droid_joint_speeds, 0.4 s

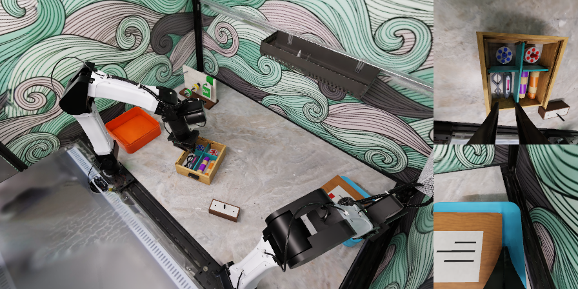R joints -25 113 69 -6 -8 -11, 459 -497 74, 65 -15 -74, -21 -98 2, 0. L joints -37 91 64 -54 0 -60, 243 111 104, 14 -11 -98, 35 -93 15, 29. Camera -96 -360 821, 46 44 -77, 69 -72 0

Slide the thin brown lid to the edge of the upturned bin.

[0.00, 0.00, 0.00, 0.00, 0.01, -0.01, 1.00, -0.01, 0.00, -0.03, -0.05, -0.16, 0.02, 0.70]
